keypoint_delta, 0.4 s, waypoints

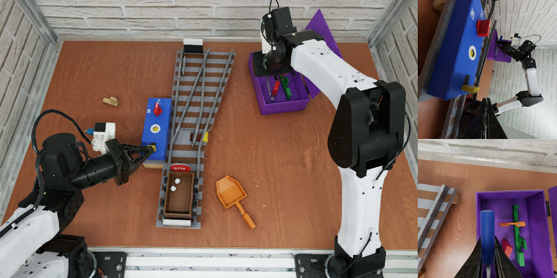R 170 637 553, -5 86 51, 99 -1 12, 16. L -145 588 256, 80 30 51, 25 -95 18, 0. Camera 716, 0 90 44, 100 0 0

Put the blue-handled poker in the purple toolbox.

R503504498516504493486504490 L500500500500500500500500500
